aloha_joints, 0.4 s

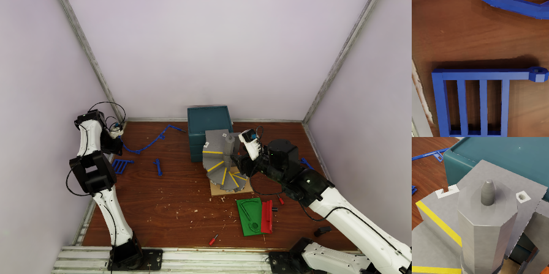R joints 37 62 63 -28 -1 -2, 292 -79 310, 70 56 -44, 63 -78 2, 56. L joints 23 135 130 -81 1 34, 429 492 101, 8 -1 -100, -16 -99 0, 56. Camera -110 35 874, 64 1 -77, 2 -100 0
[0.400, 2.348, 2.269, -1.416, 0.026, 0.590, 0.56, 0.644, 1.082, 1.106, -0.480, -0.009, -0.042, 0.57]

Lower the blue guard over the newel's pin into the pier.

[0.428, 2.419, 2.349, -1.497, -0.005, 0.601, 0.57, 0.644, 1.084, 1.106, -0.480, -0.009, -0.042, 0.57]
